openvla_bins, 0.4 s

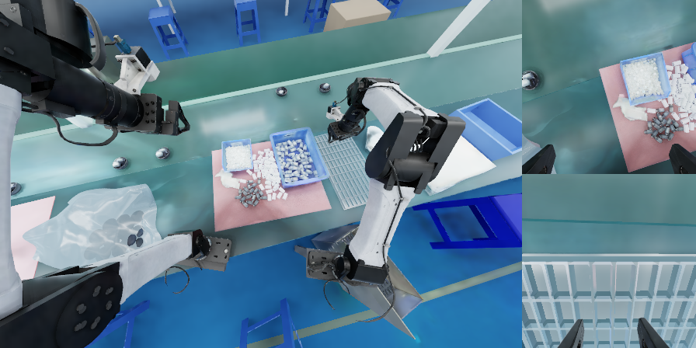R 324 -149 636, 3 36 93, 97 -25 6, 47. L -224 -116 347, 10 -5 99, 99 8 -10, 95. Camera 572, -5 -39 -92

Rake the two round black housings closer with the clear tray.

129 130 135 128 128 128 125 128 128 128 128 128 128 255
